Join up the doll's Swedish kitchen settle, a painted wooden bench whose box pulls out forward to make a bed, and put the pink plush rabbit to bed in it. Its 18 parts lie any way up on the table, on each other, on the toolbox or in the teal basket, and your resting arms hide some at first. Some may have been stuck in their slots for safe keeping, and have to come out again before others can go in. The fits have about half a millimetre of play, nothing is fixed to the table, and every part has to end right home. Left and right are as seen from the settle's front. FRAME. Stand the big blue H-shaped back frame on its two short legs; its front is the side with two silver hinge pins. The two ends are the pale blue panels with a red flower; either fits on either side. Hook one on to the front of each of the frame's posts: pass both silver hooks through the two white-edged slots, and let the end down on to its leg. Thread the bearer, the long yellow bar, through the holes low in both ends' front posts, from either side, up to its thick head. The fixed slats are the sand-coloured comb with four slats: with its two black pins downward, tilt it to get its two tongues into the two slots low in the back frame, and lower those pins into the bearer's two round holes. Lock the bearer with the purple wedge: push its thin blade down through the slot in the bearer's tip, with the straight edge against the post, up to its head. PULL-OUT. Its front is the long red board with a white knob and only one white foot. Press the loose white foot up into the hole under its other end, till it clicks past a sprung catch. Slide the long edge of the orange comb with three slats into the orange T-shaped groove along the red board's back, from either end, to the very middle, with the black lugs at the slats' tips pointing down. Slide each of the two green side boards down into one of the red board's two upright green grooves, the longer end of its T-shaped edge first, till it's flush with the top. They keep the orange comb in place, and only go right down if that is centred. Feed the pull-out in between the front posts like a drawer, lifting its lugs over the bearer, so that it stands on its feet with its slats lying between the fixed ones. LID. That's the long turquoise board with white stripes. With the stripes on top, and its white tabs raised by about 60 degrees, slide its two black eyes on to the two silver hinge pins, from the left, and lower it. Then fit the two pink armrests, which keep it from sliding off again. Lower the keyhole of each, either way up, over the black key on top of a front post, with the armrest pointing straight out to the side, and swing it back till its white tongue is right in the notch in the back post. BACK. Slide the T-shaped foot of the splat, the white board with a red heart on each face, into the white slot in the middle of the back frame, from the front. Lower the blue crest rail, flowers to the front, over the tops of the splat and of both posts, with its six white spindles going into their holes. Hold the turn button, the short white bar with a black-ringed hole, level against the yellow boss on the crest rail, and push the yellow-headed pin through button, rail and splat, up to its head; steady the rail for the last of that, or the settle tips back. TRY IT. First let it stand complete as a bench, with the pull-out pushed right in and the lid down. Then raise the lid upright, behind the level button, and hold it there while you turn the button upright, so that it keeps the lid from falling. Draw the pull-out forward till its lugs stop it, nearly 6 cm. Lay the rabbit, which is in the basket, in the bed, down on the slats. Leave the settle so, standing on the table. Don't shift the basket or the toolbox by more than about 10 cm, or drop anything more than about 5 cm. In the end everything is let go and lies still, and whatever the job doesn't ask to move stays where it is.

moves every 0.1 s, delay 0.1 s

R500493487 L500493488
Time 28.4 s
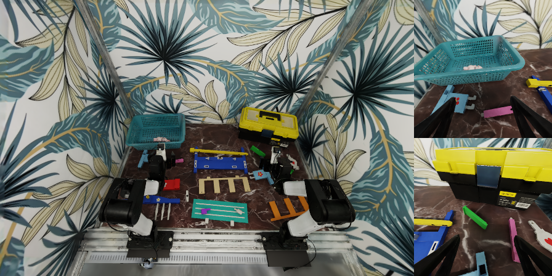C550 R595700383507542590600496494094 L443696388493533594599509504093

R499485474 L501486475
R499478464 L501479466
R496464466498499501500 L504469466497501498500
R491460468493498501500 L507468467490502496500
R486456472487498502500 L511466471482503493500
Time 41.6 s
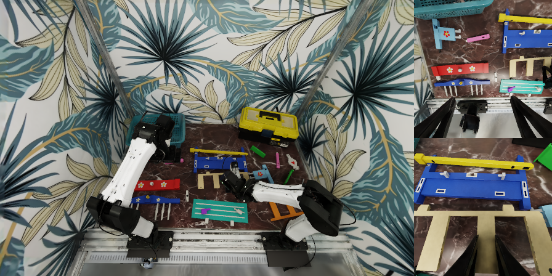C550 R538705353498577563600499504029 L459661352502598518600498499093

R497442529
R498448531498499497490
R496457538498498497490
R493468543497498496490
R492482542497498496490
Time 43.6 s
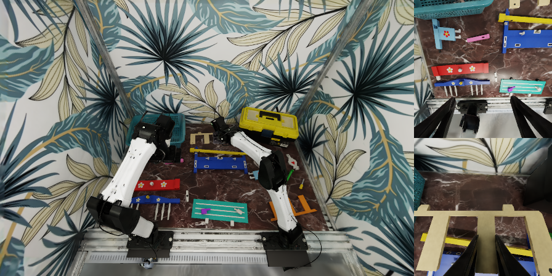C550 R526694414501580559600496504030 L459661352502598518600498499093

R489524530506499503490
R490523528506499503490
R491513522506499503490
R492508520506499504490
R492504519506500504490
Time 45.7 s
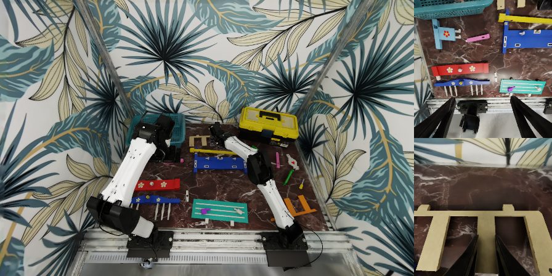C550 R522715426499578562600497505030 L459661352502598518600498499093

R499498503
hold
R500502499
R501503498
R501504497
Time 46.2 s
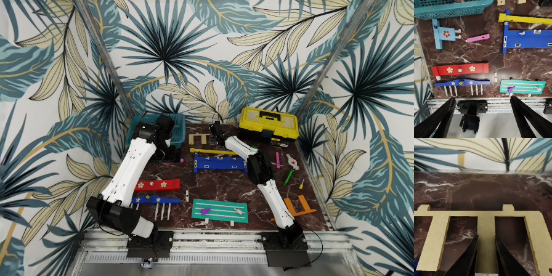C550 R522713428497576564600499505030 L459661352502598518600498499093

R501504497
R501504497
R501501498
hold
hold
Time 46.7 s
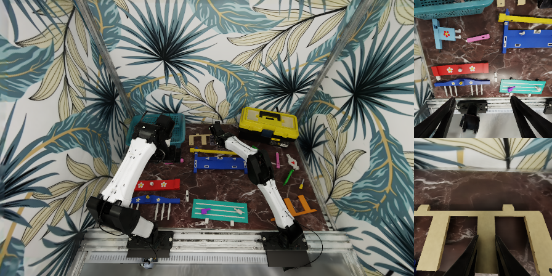C550 R522715428498577564600499505030 L459661352502598518600498499093

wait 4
R500501500
R500504500
R500505500
R500507500
R500507502
R499506502
R499504503
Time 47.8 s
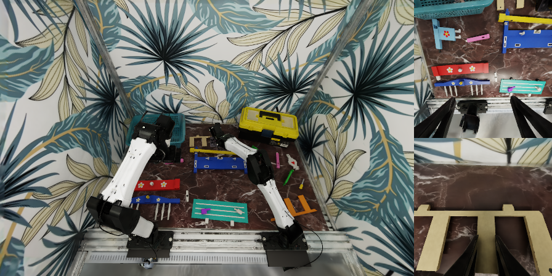C550 R522717427498578563600498505030 L459661352502598518600498499093

R499505503
R499505503
R499506502
R499507502
R500509502
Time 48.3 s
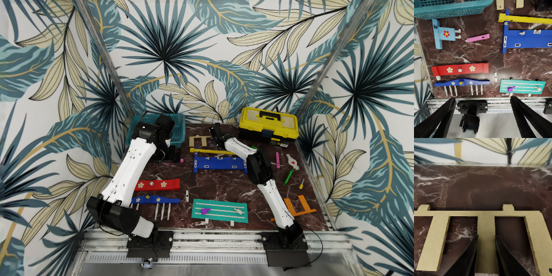C550 R522718427498577563600499505030 L459661352502598518600498499093

R500508502
R500508501
R500508501
R500508501
R500507501
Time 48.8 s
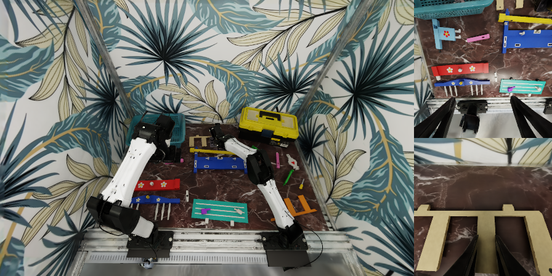C550 R522718427498577564600499505030 L459661352502598518600498499093

R500507501
R500507501
R500506501
R500504500
R500503500
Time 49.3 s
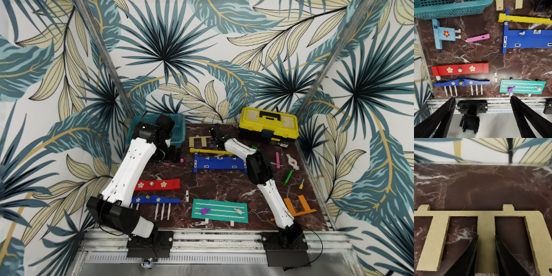C550 R522719427498577564600499505030 L459661352502598518600498499093

R501503500
R500503500
R500503500
R500503500
R500500500
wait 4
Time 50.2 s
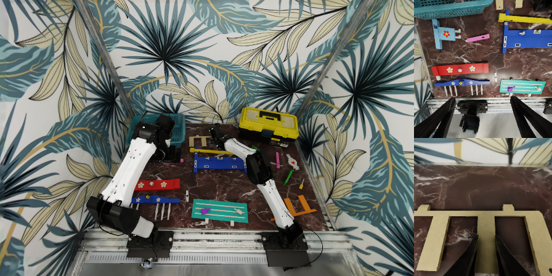C550 R522719428498576564600499505030 L459661352502598518600498499093

R500500499500500500518
R500500499500500500518
R501500499500500500515
R501498499
R501498499
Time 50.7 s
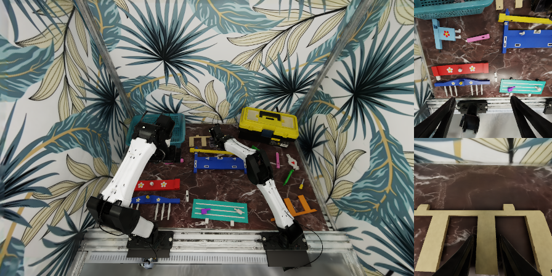C550 R522719428497577564600499505046 L459661352502598518600498499093

R501498499
R501498499
R501498499
R501499498
R501499498
R502499498
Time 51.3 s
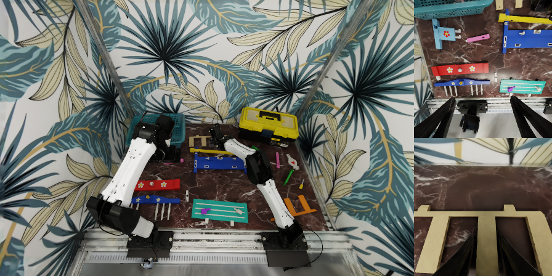C550 R522720428497576565600499505046 L459661352502598518600498499093

R502499498
R502499497
R502499498
R502499498
R501499498
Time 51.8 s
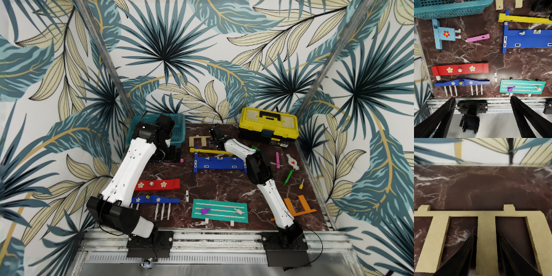C550 R522720428497576565600499505046 L459661352502598518600498499093

R501499498
hold
hold
hold
hold
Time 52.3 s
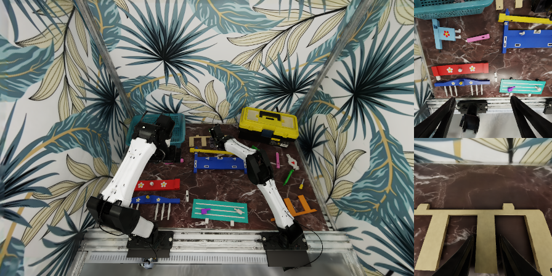C550 R522719428497577564600499505046 L459661352502598518600498499093

hold
R499492494 L508499512500507498460
R498485486 L515498523499514496460
R498478482 L522499532499520494463
R497472484 L525502532498524493483
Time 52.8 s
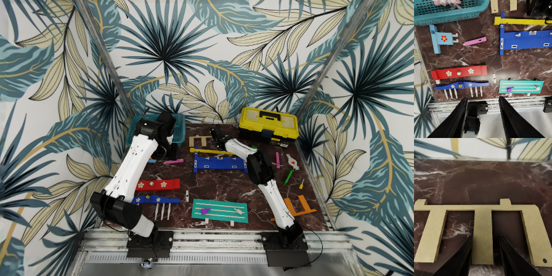C550 R524719424499579562600497505046 L462661356505598518600496492050

R502466484504500502500 L523504526499523493491
R510461483505500503500 L521504522500522494500
R517457483506500504500 L519504520500520494500
R510460495508500505500 L514502515501515495500
R507462496508499506500 L514504515501514495500
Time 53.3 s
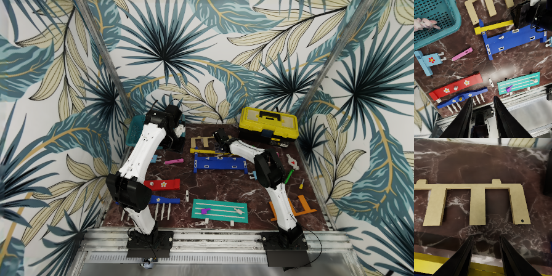C550 R530714411502583556600493506046 L470663366515598513594490468037

R511465495507499506500 L514506516501515494500
R517466487506498504500 L517507521502517493500
R509467496507498505500 L513506517502513494500
R507464497508498505500 L513506517502513494500
R508465493507497505500 L514506518503514493500
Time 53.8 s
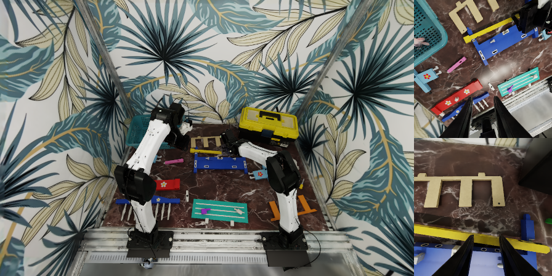C550 R539707403503583555600493505046 L475666372522597510587485453037

R516467485505497504500 L516508523503516493500
R509469493506497505500 L512508517502512494500
R510468494506497505500 L512508517503513494500
R511471490505497504500 L512508517504514493500
R517472482504497503500 L515510521504516492500
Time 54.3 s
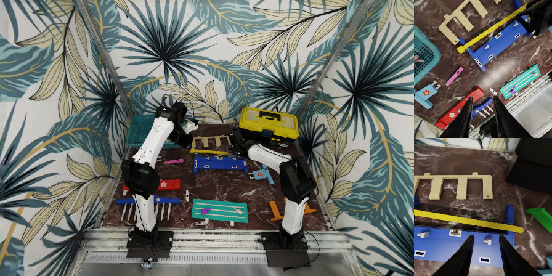C550 R547700394501583555600494507046 L480669378528596508578482440037

R510473491505497504500 L512509518503512493500
R510472491505497504500 L512510518504512493500
R512473488504497504500 L513510518504513492500
R518473481503497503500 L515511521505515491500
R512475489504497503500 L511509517504512493500
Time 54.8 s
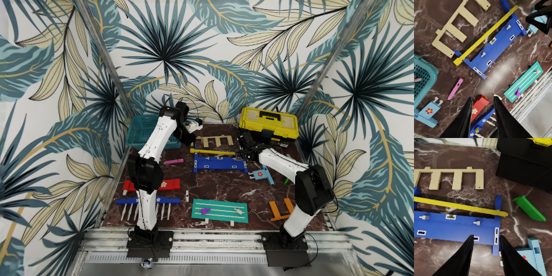C550 R555693384500584554600495508046 L484673383535594506566480428037

R511474489505497503500 L511510516504513492500
R513477486504496503500 L512510517505514492500
R519476480503496502500 L515512520506515491500
R512477489504497503500 L512511516505512492500
R511476489504496503500 L512512515505512492500
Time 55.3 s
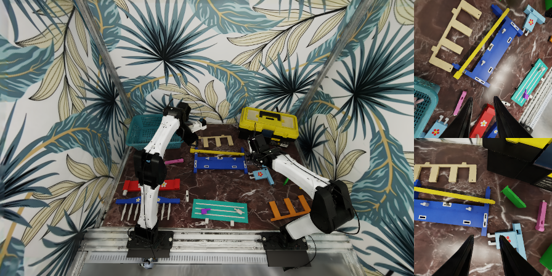C550 R564686375500584554600495508046 L488679389541591504553479418037

R513478486503496503500 L512511516506513491500
R519477479502496502500 L514515518506515490500
R512478487503496502500 L511512515505512492500
R511478487503496502500 L511513515505512491500
R513480484502496502500 L512512515506513491500
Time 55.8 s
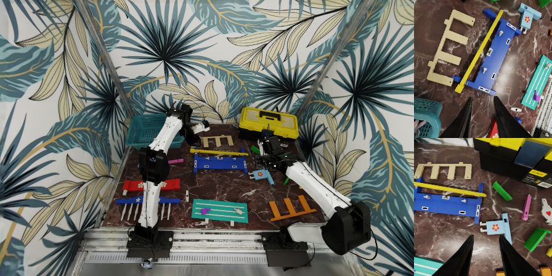C550 R572679366499584554599496509046 L492685394547588501540480410037

R519477479502496502500 L513515518507515489500
R513479486504496502500 L510512513506511491500
R512480486504495502500 L510514512506512491500
R513482483502494502500 L511515512507512490500
R519479479502495502500 L512522514507514490500
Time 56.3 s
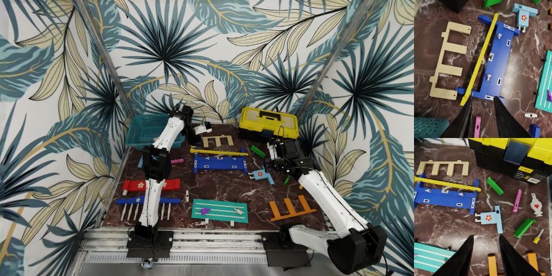C550 R581673357498585553599496510046 L496690398553585500525485405037

R512480486503495502500 L509520511504511491500
R510479486504494502500 L509521511505511491500
R510478486504494502500 L509517512506512490500
R514474486505495502500 L510515513508512490500
R511472488506494502500 L509516511507511490500
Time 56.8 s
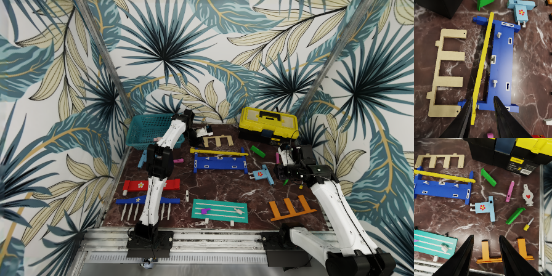C550 R590670346497586551599497510046 L500699402559581497511489401037

R503476498506493502500 L508516509506510491500
R497481505506493502500 L507515508505509491500
R493484509506494501500 L506516507504508491500
R494483512507495501500 L505513506504507492500
R495482513508497501500 L504509506504506492500
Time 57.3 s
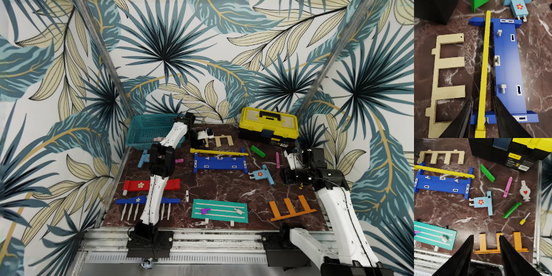C550 R593668341495587549599498512046 L502705405563578496500494400037

R496482514508497501500 L504507505503505493500
R496485513507497501500 L503509504502505493500
R497490511505498501500 L503511504502505493500
R498495507503499501500 L502509504502504494500
R499498504 L501504503501503494500
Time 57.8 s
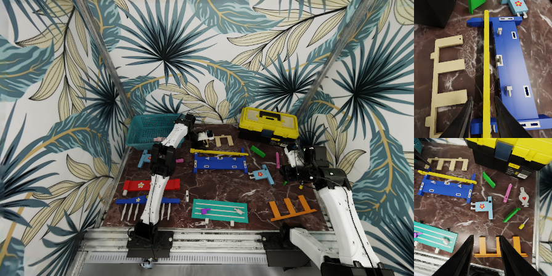C550 R592664344493584554599498515046 L504709406565576495494499400037

R500498502 L501502502501502495500
L500501502500501495500
L500501501499501495500
L500502500499501496500
L500502500499501496500
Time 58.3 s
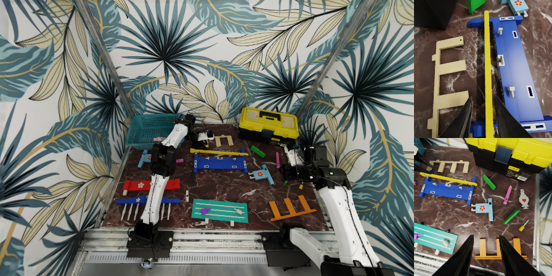C550 R592663345493583555599499515046 L504709407566575496493501400037

L500502500499501497500
hold
hold
hold
L500498500
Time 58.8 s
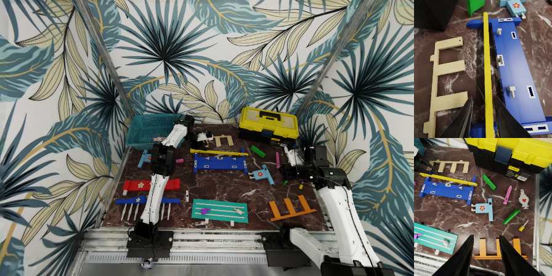C550 R592663345493583555599499515046 L504710407569573494492500400037

hold
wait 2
L507506497500500499500
L513511496
L517515493
L515509495
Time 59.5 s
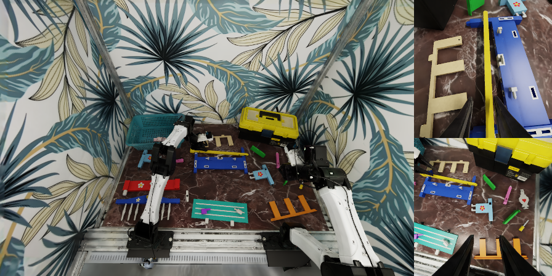C550 R592663345493583555599499515046 L504713406569572494492499400037

L516505496501500499500
L514502497
L511502497
L511502496
L511500497
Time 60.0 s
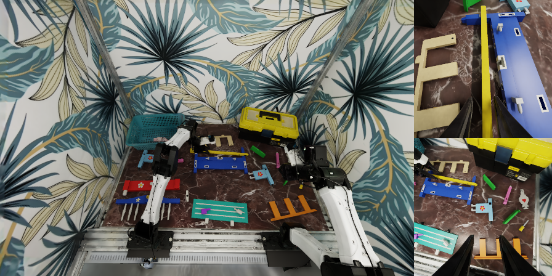C550 R592663345493583555599499515046 L508717405569572493492499400037

L510498497
L509498497
L509499496
L508498496
L506496497
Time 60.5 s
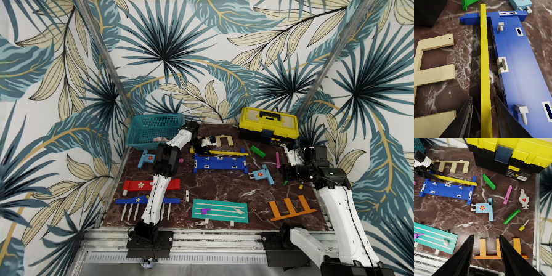C550 R592663345493583555599499515046 L510720404570571493492499400037

L505493498
L504493499
L504493498
L503493498
L503493498
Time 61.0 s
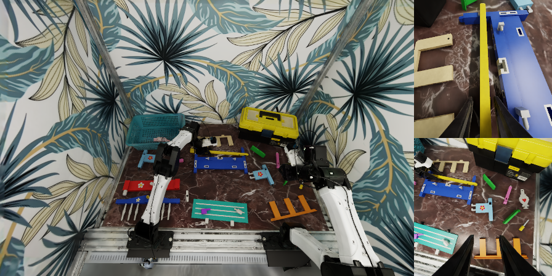C550 R592663345493583555599499515046 L511720404570571493492499400037

L502491500
L501490502
L500492503
L499497502
L499502500
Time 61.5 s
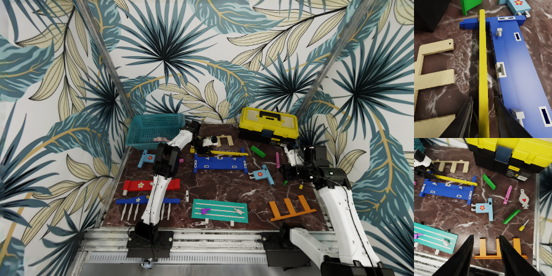C550 R592663345493583555599499515046 L512718403570571494492500400037

L499504500
L499503500
L499503500
L499503500
L499503500
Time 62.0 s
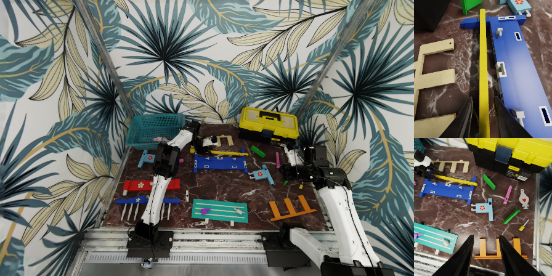C550 R592663345493583555599499515046 L512718404570571495492500400037

L500502499
L500502499
L500502499
L500502499
L500502499
L500502499
L499502500
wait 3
L500502499499500500464
L500502499499500500464
L500502499499500500486
L500502500499500500488
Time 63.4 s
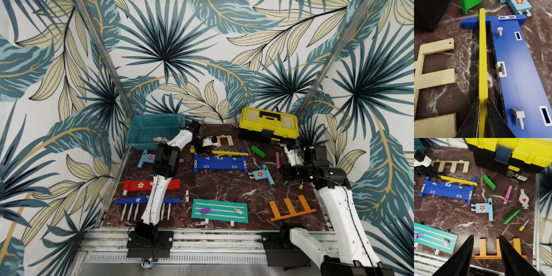C550 R592663345493583555599499515046 L512718404570572495492500400013

L500501500499500500488
L500501500499500500488
hold
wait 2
L500502501
hold
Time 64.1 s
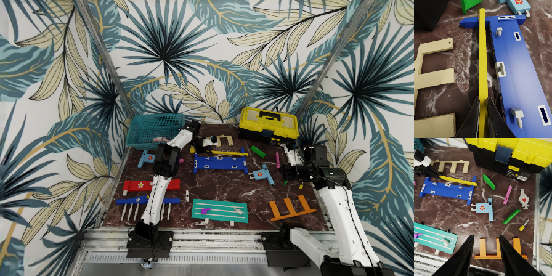C550 R592663345493583555599499515046 L512718403569572494492499400013

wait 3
L500493500
L500484500
L500475500
L500469500
L508470488
L516471476
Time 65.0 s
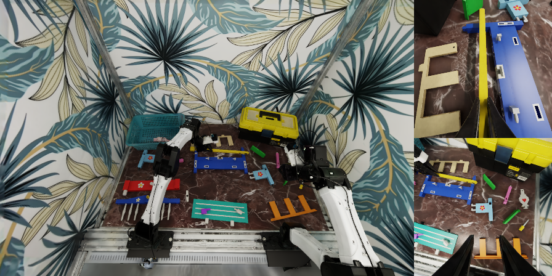C550 R592663345493583555599499515046 L512714404570571494492499400013

L524469465500501501490
L523465476504501500490
L522464479507500499490
L518471476506498499490
L517478468505498500490
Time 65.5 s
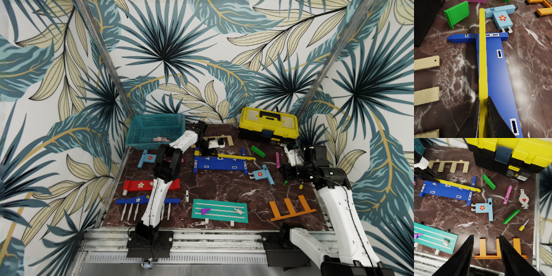C550 R592663345493583555599499515046 L520710391568573489489494401013

L513478480506498499490
L515478479507498498490
L513480476508498498490
L512483467507498499490
L512480479507498498490
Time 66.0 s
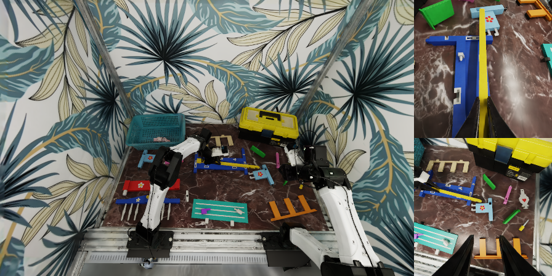C550 R592663345493583555599499515046 L523711377566574488490492401013

L511481479508498497490
L508484477508497497490
L505488466506497497490
L507485478507498497490
L507486479508498496490
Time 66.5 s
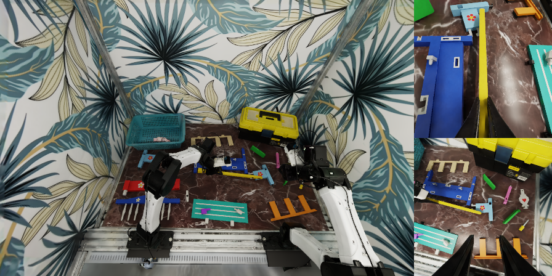C550 R592663345493583555599499515046 L525712362565575488490492401013

L504490479508497495490
L500494471507497496490
L504491479507498496490
L505490487508498495490
L503490492508498495490
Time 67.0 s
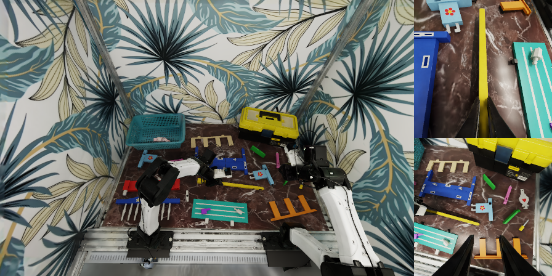C550 R592663345493583555599499515046 L525716350565575488490492401013

L501492491507498495490
L502492491506498496490
L503490494507498496490
L503488496507498496490
L503488498507498495490
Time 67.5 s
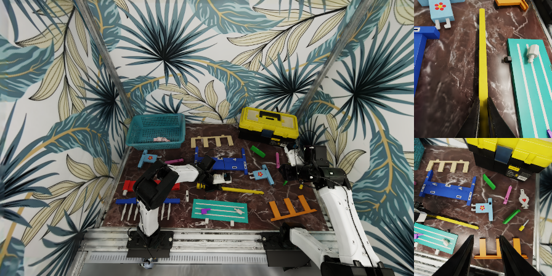C550 R592663345493583555599499515046 L524719344566575489491493401013

L503488498506499495490
L502489498506499496490
L502489497506499496490
L503487498506499496490
L503487501506499497490
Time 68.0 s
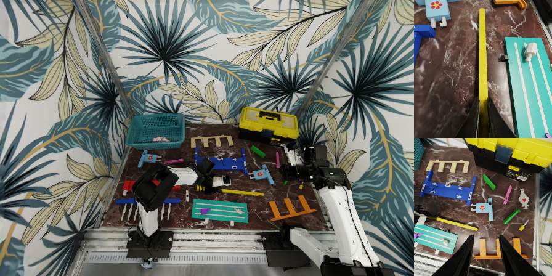C550 R592663345493583555599499515046 L524720341567574490492494401014

L503486503505499497490
L502486503505499497490
L502486503505499497490
L502486503505499497490
L502488503505499497490
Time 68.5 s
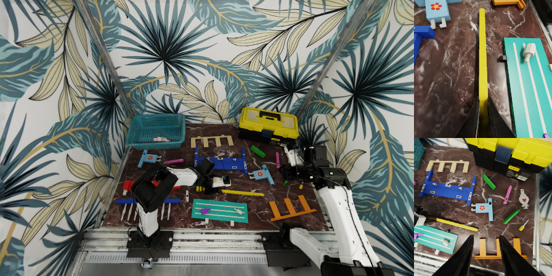C550 R592663345493583555599499515046 L524719341567573491492496400014

L502493502503500498490
hold
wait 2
L500504500
L500507499
L499509499
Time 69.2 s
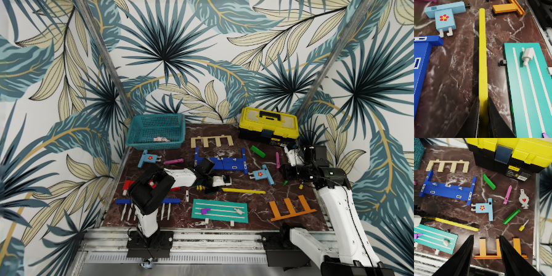C550 R592663345493583555599499515046 L525716342569572494492499400014

L499512499
L500514499
L500515499
L499517498
L499516498
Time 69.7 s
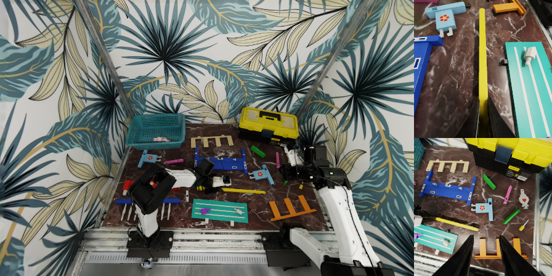C550 R592663345493583555599499515046 L525718342570571495492501400014

L499515498
L499514498
L499514498
L498514498
L498513498
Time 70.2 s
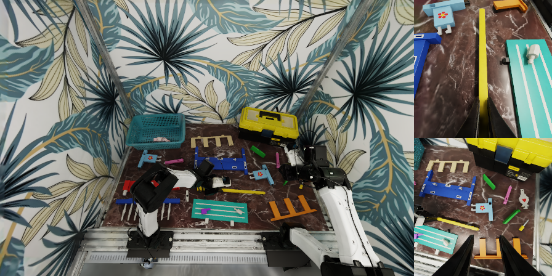C550 R592663345493583555599499515046 L525720342570571495492501400014

L498512498
L498511498
L498511498
L498509498
L500500500500500500490
